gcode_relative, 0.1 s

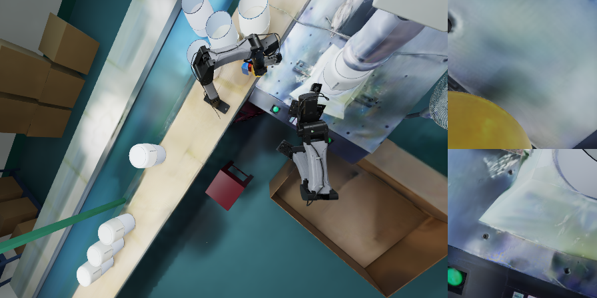R 205 -173 208, 57 20 -80, 34 -94 0, 84. L 287 135 69, 4 -8 -100, -70 -72 4, 27. Camera -49 -142 968, -18 22 -96, 55 -79 -28

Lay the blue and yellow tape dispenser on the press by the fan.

T1 G91 G1 X-2.6 Y10.0 Z-4.1 A0.0 B-0.6 C0.4 S83.0
T2 G91 G1 X2.1 Y-8.5 Z0.0 A0.2 B0.2 C3.9 S0.0
